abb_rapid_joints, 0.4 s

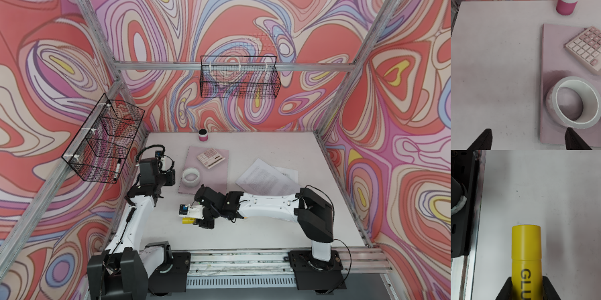R joints 70 113 81 -21 -12 -17, 138 184 105, -1 63 -78, 100 2 0, 24. L joints 6 63 41 -20 5 4, 329 324 166, 74 0 -67, 0 -100 0, 64. Camera -115 72 873, 63 -2 -78, -2 -100 1
T_ROB_R: MoveAbsJ [70.4,112.8,81.1,-21.4,-12.4,-16.9], vmax, fine, tool0;
T_ROB_R: g_MoveTo 24.4;
T_ROB_L: MoveAbsJ [5.6,62.7,41.3,-20.4,4.6,4.1], vmax, fine, tool0;
T_ROB_L: g_MoveTo 63.8;

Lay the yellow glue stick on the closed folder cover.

T_ROB_R: MoveAbsJ [62.5,114.9,85.0,-23.0,-17.7,-22.6], vmax, fine, tool0;
T_ROB_R: g_MoveTo 19.5;
T_ROB_L: g_MoveTo 64.2;
